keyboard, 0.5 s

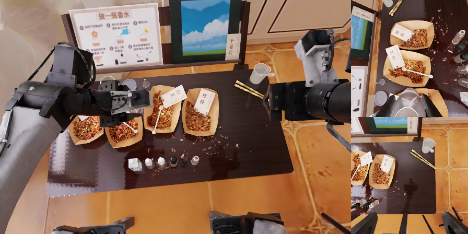R 235 400 194, -5 88 47, 100 1 8, 92. L -103 511 224, 61 75 26, 7 27 -96, 37. Camera 701, 0 93 36, 100 0 0

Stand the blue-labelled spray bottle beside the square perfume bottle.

L> a68 f52 s104 q9 l2 x12
